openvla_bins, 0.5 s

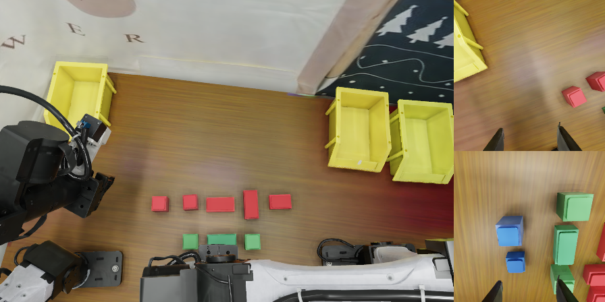R -19 225 586, -6 27 96, 1 -96 27, 46. L -232 43 569, 18 -12 98, 89 44 -11, 46. Camera 728, 1 -27 -96

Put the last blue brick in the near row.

173 91 125 131 129 140 129 128 128 128 128 128 128 128
